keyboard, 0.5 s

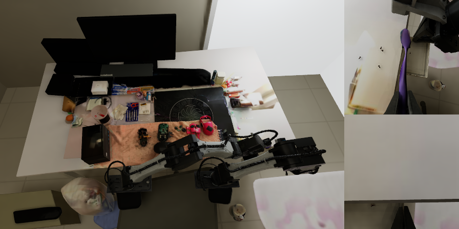R 556 1019 302, -7 80 60, 100 1 10, 2. L 413 932 297, 66 72 22, 27 4 -96, 11. Camera 968, 0 88 48, 100 0 0

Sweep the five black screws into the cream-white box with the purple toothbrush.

R> x2 L> a11 r6 w32 q3 x11
